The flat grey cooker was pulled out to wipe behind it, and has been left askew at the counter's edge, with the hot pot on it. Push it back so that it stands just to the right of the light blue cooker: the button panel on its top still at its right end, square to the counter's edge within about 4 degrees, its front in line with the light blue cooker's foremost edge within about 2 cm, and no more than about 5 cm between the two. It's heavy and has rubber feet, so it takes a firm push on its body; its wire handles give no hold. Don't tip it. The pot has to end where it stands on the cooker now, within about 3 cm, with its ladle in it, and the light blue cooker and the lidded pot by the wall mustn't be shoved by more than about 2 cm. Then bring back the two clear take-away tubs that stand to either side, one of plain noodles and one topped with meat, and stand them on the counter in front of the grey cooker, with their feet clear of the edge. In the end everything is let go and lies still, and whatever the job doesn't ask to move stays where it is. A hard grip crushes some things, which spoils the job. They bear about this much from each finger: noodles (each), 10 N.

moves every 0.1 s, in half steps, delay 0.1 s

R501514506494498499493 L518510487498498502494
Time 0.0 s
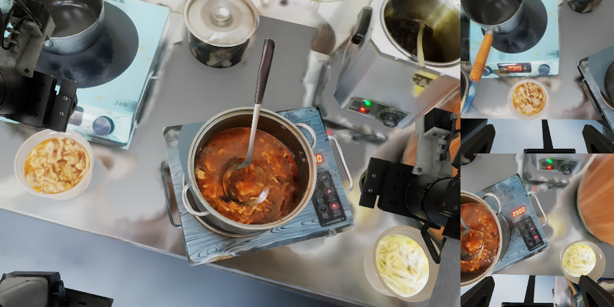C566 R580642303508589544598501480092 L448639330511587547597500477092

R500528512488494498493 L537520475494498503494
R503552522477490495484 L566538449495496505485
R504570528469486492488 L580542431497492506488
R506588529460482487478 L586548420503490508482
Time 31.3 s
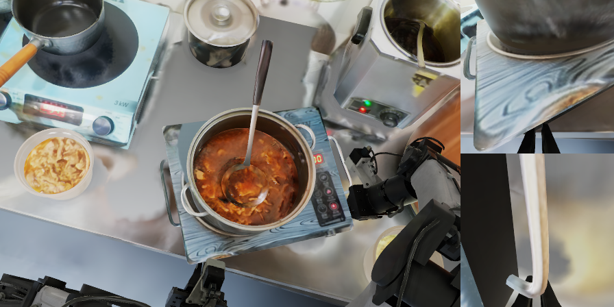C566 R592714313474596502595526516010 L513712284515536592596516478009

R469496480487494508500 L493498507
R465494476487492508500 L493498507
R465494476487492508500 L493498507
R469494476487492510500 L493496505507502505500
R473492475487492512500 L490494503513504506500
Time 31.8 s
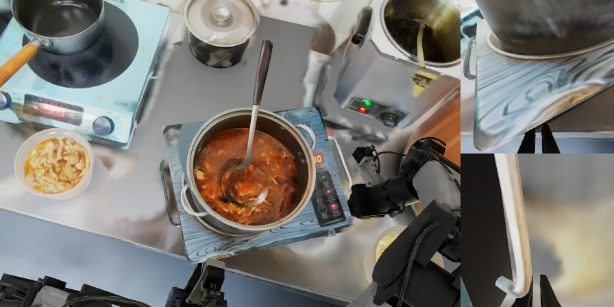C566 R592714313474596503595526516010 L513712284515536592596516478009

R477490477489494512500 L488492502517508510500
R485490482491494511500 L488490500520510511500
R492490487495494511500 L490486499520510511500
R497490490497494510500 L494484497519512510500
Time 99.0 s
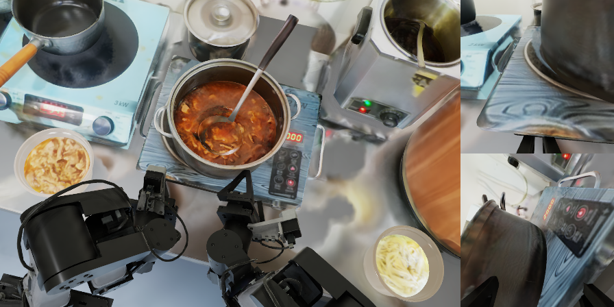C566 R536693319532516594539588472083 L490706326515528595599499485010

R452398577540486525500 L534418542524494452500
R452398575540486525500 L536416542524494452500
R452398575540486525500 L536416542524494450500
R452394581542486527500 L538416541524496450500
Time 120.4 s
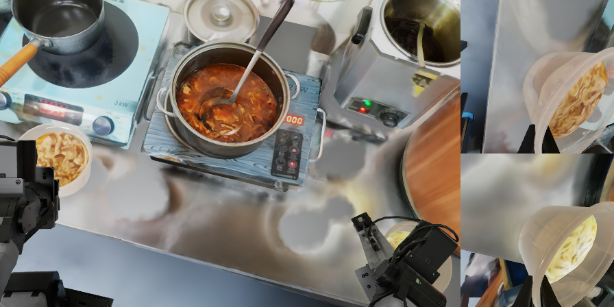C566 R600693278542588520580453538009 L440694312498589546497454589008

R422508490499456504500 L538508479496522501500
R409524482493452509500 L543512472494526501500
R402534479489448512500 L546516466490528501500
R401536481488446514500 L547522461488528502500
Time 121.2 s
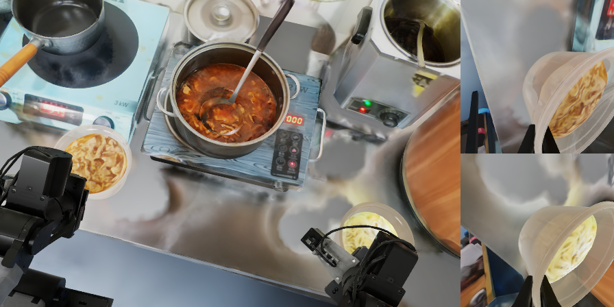C566 R580689280533586540551449569009 L457691309515586548523450583008

R412532488489446512500 L535530463487524508500
R414532487489448512500 L536530465487524510500
R416532489489448510500 L532530467487524510500
R418532491489448510500 L531530472489524512500
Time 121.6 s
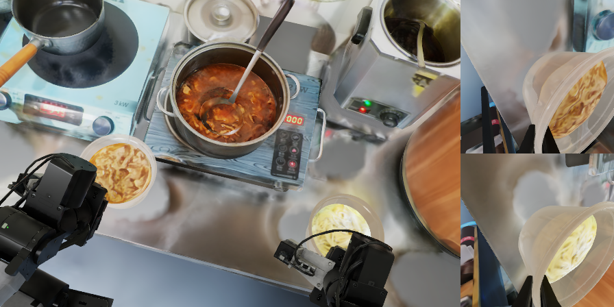C566 R570690281521586546531449581009 L466691306523587544537450579008

R420530491489448510500 L531528476491524511500
R422530492489448510500 L534524479493524511500
R423528494489448508500 L536524485495524511500
R421528498489448508500 L541520492497524508500
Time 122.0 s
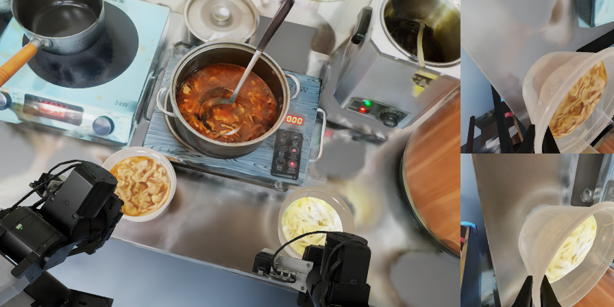C566 R560690283510586549509450586009 L473693301528589537550454573008

R422528504491446507500 L542520496501522508500
R425530510491448509500 L542520500501522506500
R427530516495450509500 L537518503504520503500
R430530517497452510500 L531520504503518504500
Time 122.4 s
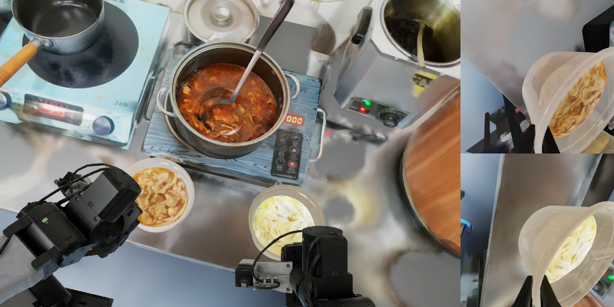C566 R550692285499589546487454588009 L480696300531590532559456568008

R439534512499460510500 L524524501503516504500
R448540505497468510500 L520530497501516506500
R461540497497478510500 L510538497501512506500
R471540494495484511500 L501544494499510508500
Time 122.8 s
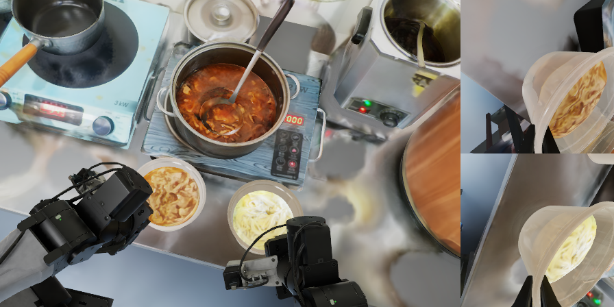C566 R545696288492589545474454585009 L484696301534588533562453563008

R476536489495488511500 L493548493497506508500
R478534487495490511500 L488552489495506511500
R478528487495492511500 L486550486493506511500
R480524487495492511500 L486544486495506511500
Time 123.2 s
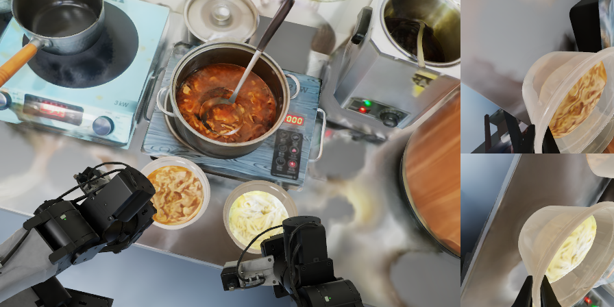C566 R544698288491589546472454584009 L485697302535588533562452562008

R480522487493492511500 L486540488495506511500
R480522485493492511500 L486538488495504511500
R480522483491492511500 L486538486495506511500
R481522480491494511500 L486538486495504511500
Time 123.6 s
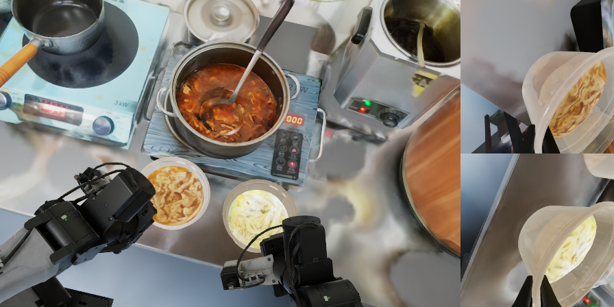C566 R544699289490588546472453584009 L485698302535588533562452562008

R483518482493494509500 L486534488495504511500
R488512487495496507500 L489522491497502508500
R492510487495496505500 L492512497
R494508489 L491512495497500506500
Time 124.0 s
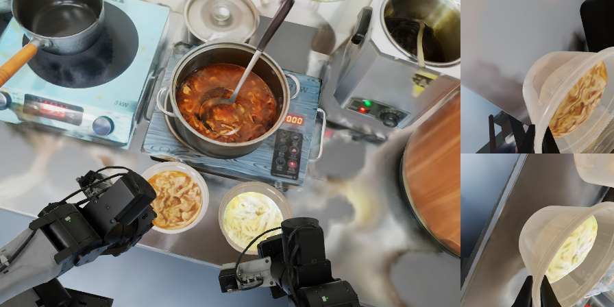C566 R542700288486588545472453584009 L485701301534588532564453561008

R498508488 L489510493497500506500
R501506490 L489510493497500506500
R501506490 L489510493497500504500
R501506490 L489508493497500504500
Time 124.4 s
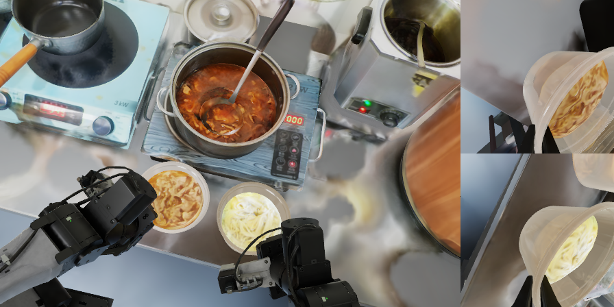C566 R542700288485588545472453583009 L485701301534588532564453561008

R501506490 L489508493497498504500
R503506492 L489508493
R503506492 L491508493
R501506492 L491506495
R501504492 L491506495
R501504492 L491506495
R503504492 L491506495
R503504494 L491506495
R503504496 L493506495
R503502496 L493506495
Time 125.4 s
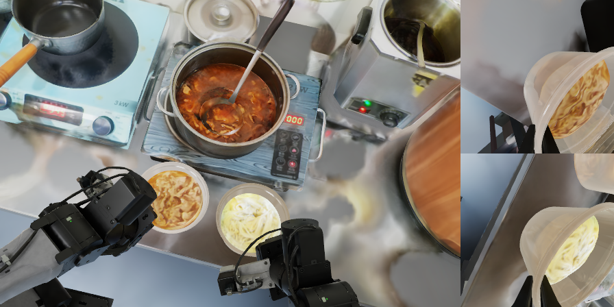C566 R541700287484589544471454584009 L485702301533589532564454561008

R501502496 L493504495
R502502498500502498524 L493504495496500503525
R502502500500502498524 L493504495496500503525
R503500504502502498514 L495504495496500503515
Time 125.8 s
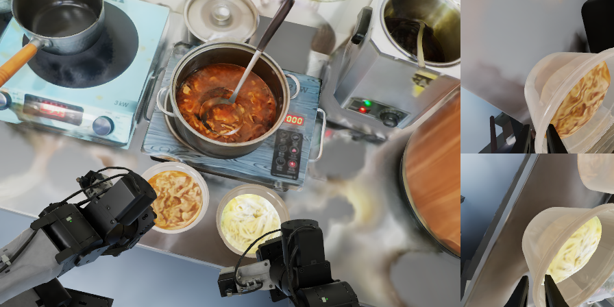C566 R541701286485589543471454584032 L484702301533589532565454561032

L499502494
R503500504 L499502496
R504500503
R506488497 L497488496
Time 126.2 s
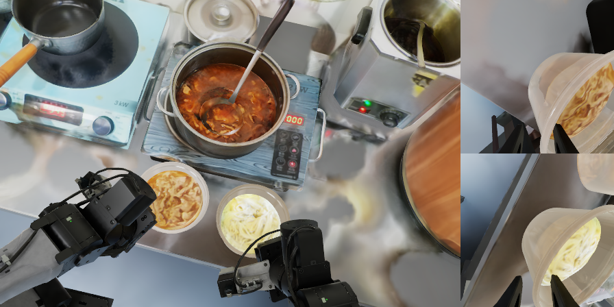C566 R541701286485589543470454584032 L484702300532590531565456562033

R509478491 L493476491
R510456483 L488454485
R511436478 L488434483
R511408476 L488406483
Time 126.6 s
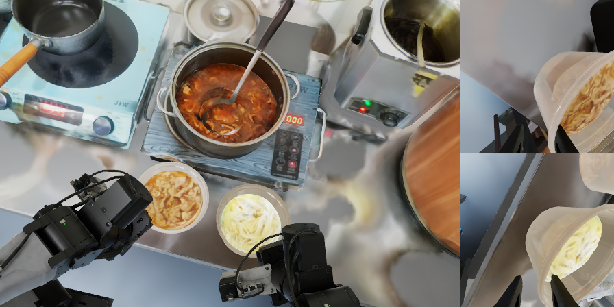C566 R542697284485589543470454584032 L481699298531590531565456562033

R512394472 L483394482
R514400470 L481396480
R514412468494502499500 L481408478
R510448472492500499500 L483444482
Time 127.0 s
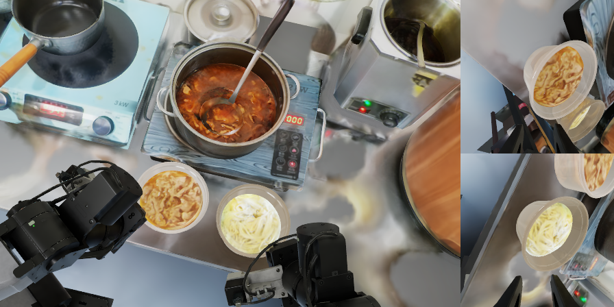C566 R543681282485587546471451582032 L480682297533589532564454561033

R507474477492500499500 L488472487
R504490485 L495488491
R503490492 L499488496
R502486498 L504484501
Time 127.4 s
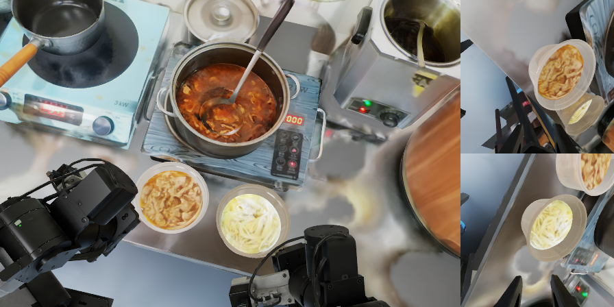C566 R544679279486589543472454584032 L478681295530590530566457562033

R500484500 L506482503
R500486502 L508484503
R498490502 L506488503
R498496500 L504494501
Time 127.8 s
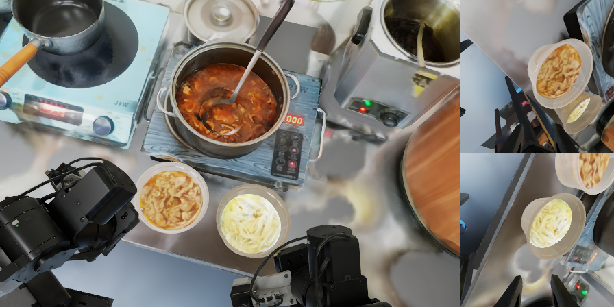C566 R544677279486589544472454584032 L478679295531590531565456562033

L502496502
L504498499
hold
hold
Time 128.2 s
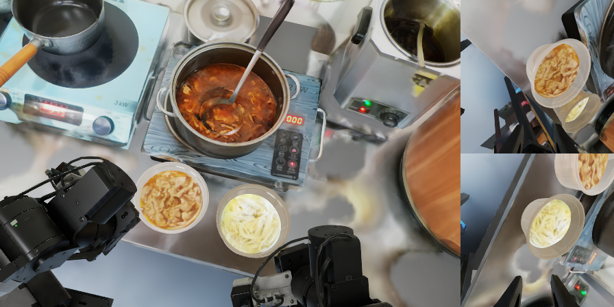C566 R544677279485589544472454584032 L478679295532590531565456562033

hold
hold
hold
hold
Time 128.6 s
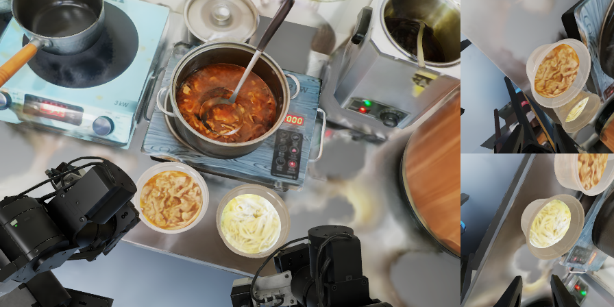C566 R544677279485589544472454584032 L478679295532590531565456562033

hold
hold
hold
hold
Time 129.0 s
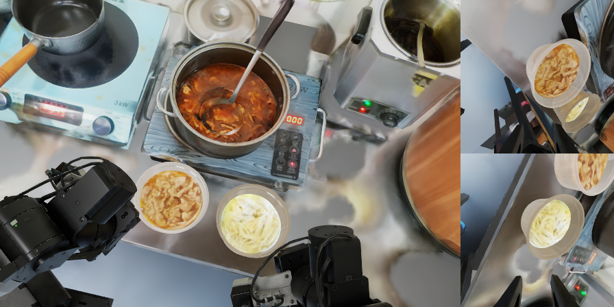C566 R544677279485589544472454584032 L478679295532590531565456562033

hold
hold
hold
hold
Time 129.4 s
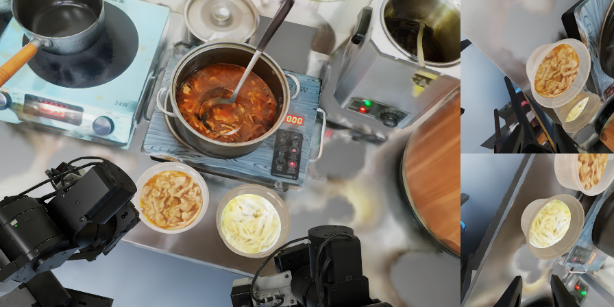C566 R544677279485589544472454584032 L478679295532590531565456562033

done
